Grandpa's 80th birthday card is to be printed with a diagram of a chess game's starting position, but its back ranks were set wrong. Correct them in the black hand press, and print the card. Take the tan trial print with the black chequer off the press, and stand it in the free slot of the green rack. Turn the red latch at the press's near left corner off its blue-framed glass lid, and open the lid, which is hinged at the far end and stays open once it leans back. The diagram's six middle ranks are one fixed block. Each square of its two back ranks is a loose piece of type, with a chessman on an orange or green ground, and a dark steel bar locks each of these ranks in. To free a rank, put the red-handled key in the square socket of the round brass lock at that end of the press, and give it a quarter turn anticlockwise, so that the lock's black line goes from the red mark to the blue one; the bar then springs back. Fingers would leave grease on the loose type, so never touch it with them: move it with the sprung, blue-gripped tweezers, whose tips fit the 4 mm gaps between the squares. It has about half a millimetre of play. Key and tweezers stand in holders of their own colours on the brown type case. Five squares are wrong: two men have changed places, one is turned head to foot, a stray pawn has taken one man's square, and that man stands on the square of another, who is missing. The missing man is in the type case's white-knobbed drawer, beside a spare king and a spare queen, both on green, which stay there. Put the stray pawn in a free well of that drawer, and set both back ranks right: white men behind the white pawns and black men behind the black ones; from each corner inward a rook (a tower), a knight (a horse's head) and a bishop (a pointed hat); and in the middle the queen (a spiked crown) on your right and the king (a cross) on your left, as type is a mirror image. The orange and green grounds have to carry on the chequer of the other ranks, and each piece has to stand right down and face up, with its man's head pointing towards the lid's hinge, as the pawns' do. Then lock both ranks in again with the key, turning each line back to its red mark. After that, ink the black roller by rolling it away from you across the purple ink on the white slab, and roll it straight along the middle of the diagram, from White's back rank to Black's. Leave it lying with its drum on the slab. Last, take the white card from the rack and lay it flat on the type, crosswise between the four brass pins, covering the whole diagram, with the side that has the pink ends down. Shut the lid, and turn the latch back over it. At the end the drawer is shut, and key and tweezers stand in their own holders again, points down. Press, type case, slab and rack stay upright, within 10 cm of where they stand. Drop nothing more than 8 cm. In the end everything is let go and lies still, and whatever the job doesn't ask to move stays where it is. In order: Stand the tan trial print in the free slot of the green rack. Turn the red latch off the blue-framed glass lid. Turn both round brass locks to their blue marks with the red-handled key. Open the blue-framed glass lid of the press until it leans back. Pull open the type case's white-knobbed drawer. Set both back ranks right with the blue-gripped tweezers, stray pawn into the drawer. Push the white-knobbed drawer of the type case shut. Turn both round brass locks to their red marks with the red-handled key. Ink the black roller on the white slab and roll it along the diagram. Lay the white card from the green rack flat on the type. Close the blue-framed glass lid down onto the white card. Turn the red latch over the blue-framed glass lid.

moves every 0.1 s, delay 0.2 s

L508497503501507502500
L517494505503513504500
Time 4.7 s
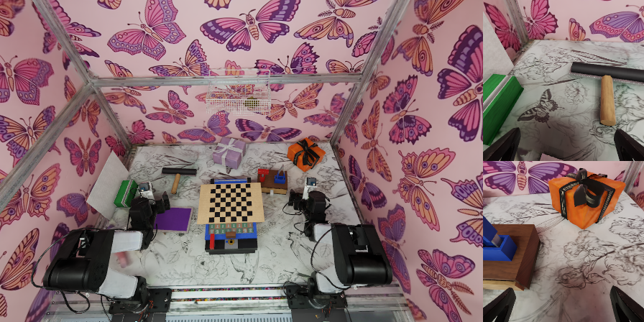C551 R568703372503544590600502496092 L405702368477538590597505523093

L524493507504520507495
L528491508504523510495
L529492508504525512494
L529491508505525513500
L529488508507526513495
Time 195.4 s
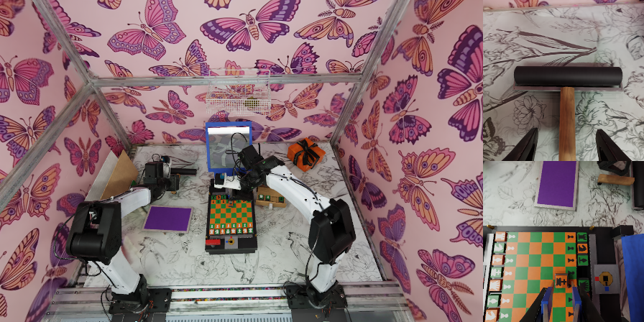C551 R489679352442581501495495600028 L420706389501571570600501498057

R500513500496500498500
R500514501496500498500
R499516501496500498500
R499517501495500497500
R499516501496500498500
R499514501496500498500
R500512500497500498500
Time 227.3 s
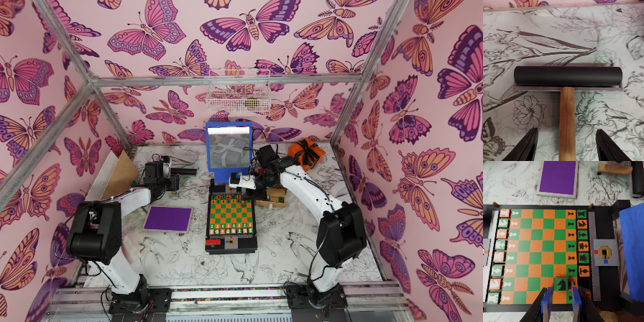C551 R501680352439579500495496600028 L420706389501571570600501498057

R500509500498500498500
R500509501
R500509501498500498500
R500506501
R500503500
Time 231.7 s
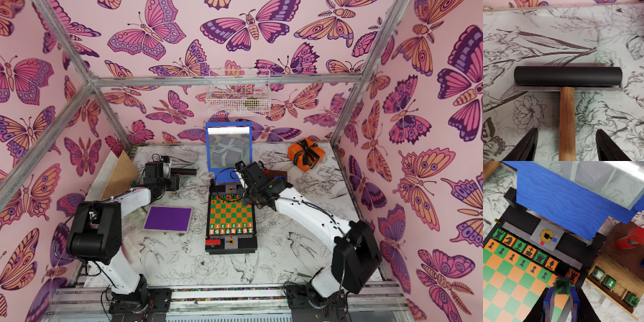C551 R504680358474580554587495550024 L420706389501571570600501498057

R501493511504529505500
R501493510504529505500
R500492509504526506500
R498492509504522507500
R498495508504516507500
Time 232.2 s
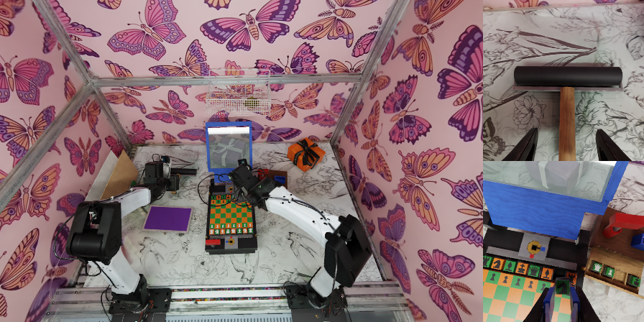C551 R504680360490579560598496521024 L420706389501571570600501498057

R497498507504510506500
R496498506504506505500
R496500505504504503500
R497503504503503503500
R498506503503503502500
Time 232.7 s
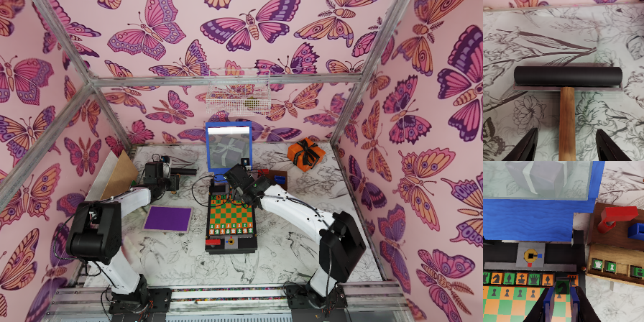C551 R504680361495579561600500508024 L420706389501571570600501498057

R498506503503503502500
R497503503503503502500
R496500504503502502500
R496500504503502502500
R496499504503502502500
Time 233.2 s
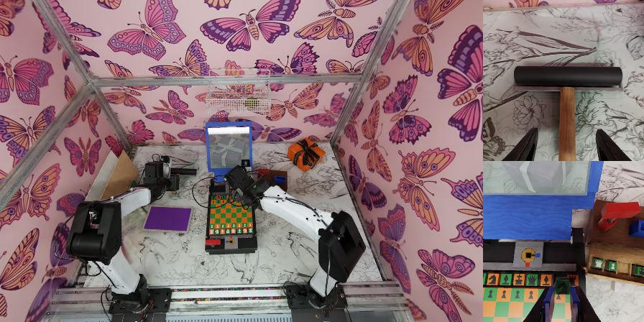C551 R504682361496579561600500507024 L420706389501571570600501498057

R496499504504502502500
R497499504503502502500
R499500503
R500499502
hold
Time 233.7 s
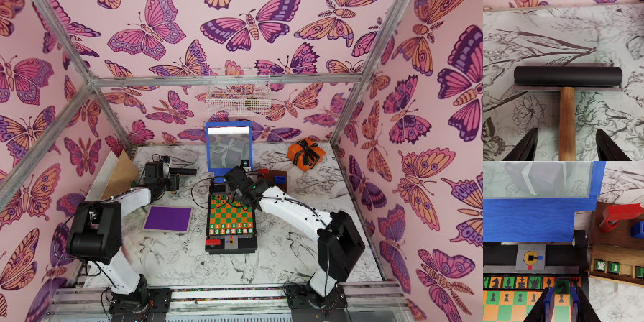C551 R503682362496578563600501506024 L420706389501571570600501498057

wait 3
R500503499
R500505498499499499500
R499507498
R498506498499499498500
R497507498498499498500
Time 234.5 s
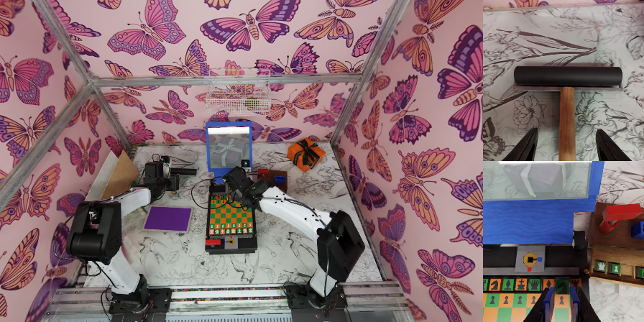C551 R504683362496577563600501505024 L420706389501571570600501498057

R498507498
R499506499498499498500
R499506499
R498507500
R498507500498499498500
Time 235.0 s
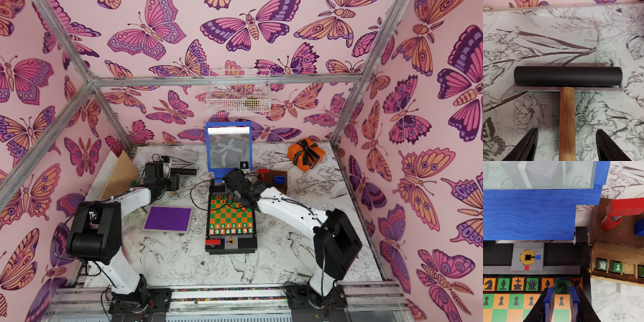C551 R503685362497578562600499505024 L420706389501571570600501498057

R499506500
R499504499
hold
R500498499
hold
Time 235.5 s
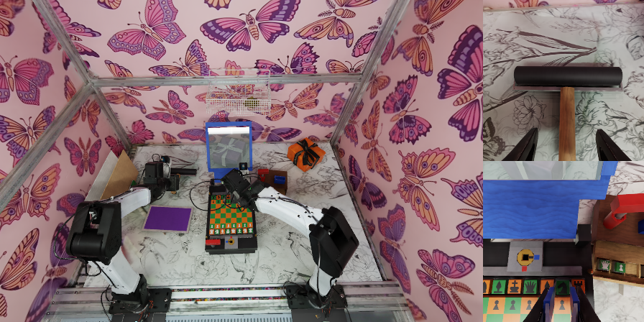C551 R503688362498579561600498505024 L420706389501571570600501498057

R500498499
hold
hold
hold
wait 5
R500500499500500500504
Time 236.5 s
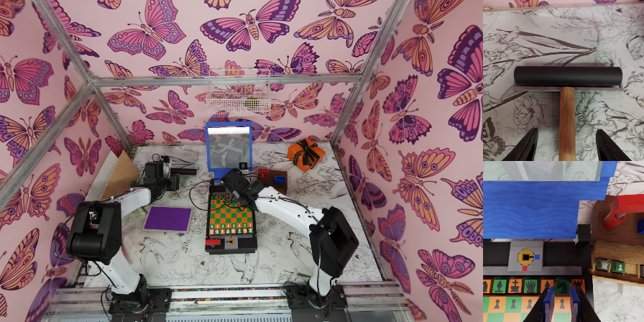C551 R503687362498579561600498505024 L420706389501571570600501498057

hold
hold
R498499501
R498499501
R498499501
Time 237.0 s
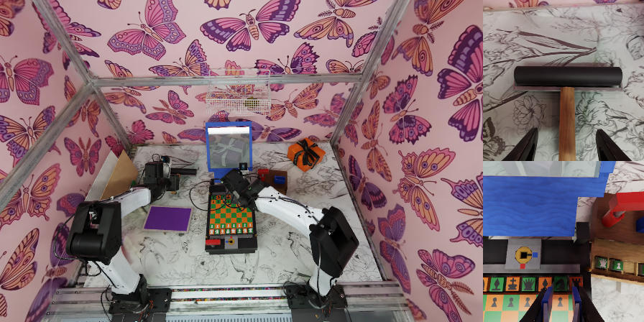C551 R503688361499580560600497505028 L420706389501571570600501498057

R498499502
R498499502
R498499501
hold
hold
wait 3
